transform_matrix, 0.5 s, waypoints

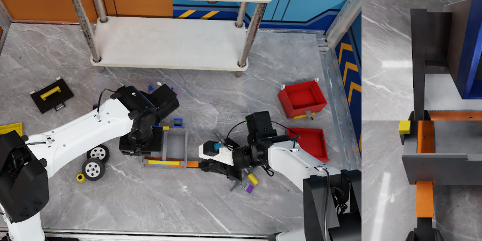R 228 -125 49, -1 79 -62, 100 0 -2, 20. L 250 49 86, -1 1 -100, -1 -100 -1, 7. Camera -43 -40 890, 43 -1 -90, 2 -100 2
right matrix: 0.016 1.000 -0.010 0.228 0.616 -0.002 0.788 -0.125 0.788 -0.019 -0.616 0.049; gripper: 0.020
left matrix: 1.000 -0.013 -0.013 0.250 -0.012 -1.000 0.012 0.049 -0.013 -0.012 -1.000 0.086; gripper: 0.007

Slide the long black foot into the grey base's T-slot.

right matrix: 0.009 1.000 -0.002 0.231 0.595 -0.004 0.804 -0.090 0.804 -0.008 -0.595 0.054; gripper: 0.007
left matrix: 1.000 -0.013 -0.013 0.250 -0.013 -1.000 0.013 0.049 -0.014 -0.013 -1.000 0.086; gripper: 0.000
